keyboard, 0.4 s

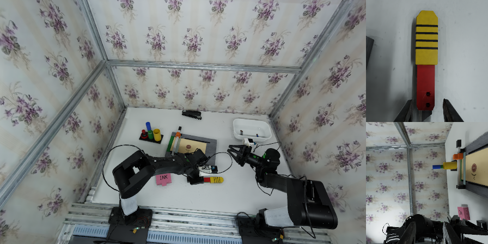R 252 698 417, -86 3 51, 0 100 -6, 32. L 112 850 320, 47 88 -1, 4 -3 -100, 37. Camera 889, 1 76 65, 100 -1 0

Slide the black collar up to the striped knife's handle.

L> r4 x1
